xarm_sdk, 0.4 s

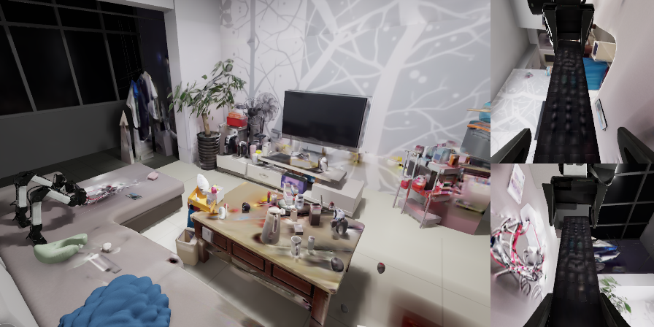R 418 -74 216, 32 95 -3, 8 1 100, 45. L 425 79 211, 32 -95 -5, -10 2 -99, 82. Camera -233 -2478 1366, 73 55 -40, 60 -80 0
right.set_servo_cartesian([418.3, -73.7, 215.6, 91.9, -4.1, 160.9])
right.set_gripper_position(405)
left.set_servo_cartesian([424.5, 79.4, 210.7, -92.9, -5.0, -161.0])
left.set_gripper_position(741)

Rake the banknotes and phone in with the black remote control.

right.set_servo_cartesian([456.3, -91.5, 206.3, 93.9, -4.9, 150.9])
right.set_gripper_position(0)
left.set_servo_cartesian([399.2, 101.2, 211.7, -95.2, -8.3, -158.3])
left.set_gripper_position(847)
